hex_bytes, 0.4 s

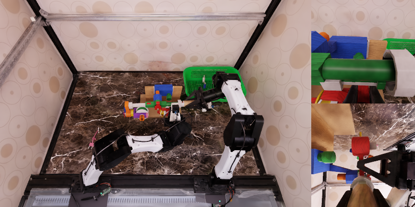R 162 697 439, -85 53 -4, 3 -3 -100, 29. L 91 742 432, -2 11 99, 100 -3 3, 15. Camera 912, 0 85 53, 100 0 0

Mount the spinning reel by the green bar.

7A38217C381278B8414D27B68657917B07E18299C2
